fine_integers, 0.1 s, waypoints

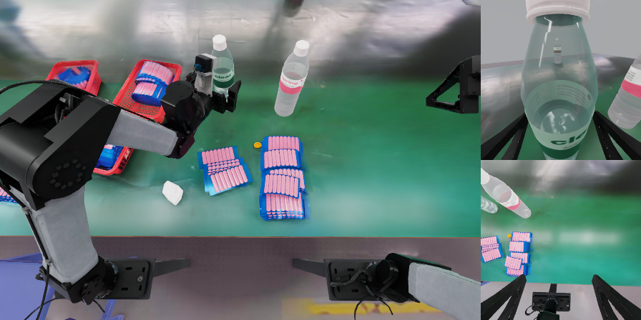R 273 -349 304, 44 1 -90, 3 -100 0, 95. L 504 47 120, 88 -46 -7, -46 -89 0, 95. Camera 58 -6 553, 41 1 -91, 0 -100 -1
27295,-34949,30407,-30602,-423,-7014,9460,50449,4738,11965,20260,-4970,18880,9460

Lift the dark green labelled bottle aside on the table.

27293,-34946,30409,-30601,-424,-7014,9460,50800,4602,10879,20727,-4954,18518,9460
